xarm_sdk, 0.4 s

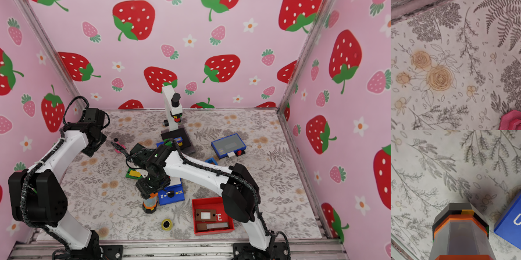R 186 101 136, -4 31 -95, 64 -72 -27, 58. L 383 374 162, 35 47 -81, 88 -47 11, 50. Camera -141 -67 884, 64 -1 -77, -2 -100 -1
right.set_servo_cartesian([186.2, 100.6, 136.1, -164.3, -9.8, 39.1])
right.set_gripper_position(520)
left.set_servo_cartesian([383.3, 374.2, 161.6, 172.2, -35.1, 66.3])
left.set_gripper_position(448)

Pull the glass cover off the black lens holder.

right.set_servo_cartesian([213.5, 70.1, 181.5, -142.8, -9.5, 24.9])
right.set_gripper_position(154)
left.set_servo_cartesian([422.9, 315.4, 153.6, 155.9, -33.1, 54.7])
left.set_gripper_position(530)
